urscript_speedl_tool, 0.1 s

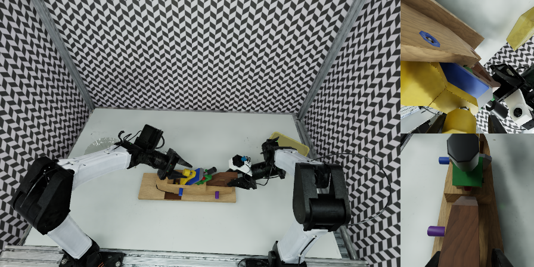R 120 720 388, -86 51 1, 2 1 100, 45. L -45 683 397, 83 56 -4, 45 -62 64, 39. Camera 817, 1 76 65, 100 -1 0

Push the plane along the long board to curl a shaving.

speedl(in_tool([0.003, -0.011, 0.006, -0.12, 0.06, 0.08]), a=5) # right
rq_move(162) # right
speedl(in_tool([0.000, 0.000, 0.000, 0.00, 0.00, 0.00]), a=5) # left
rq_move(165) # left
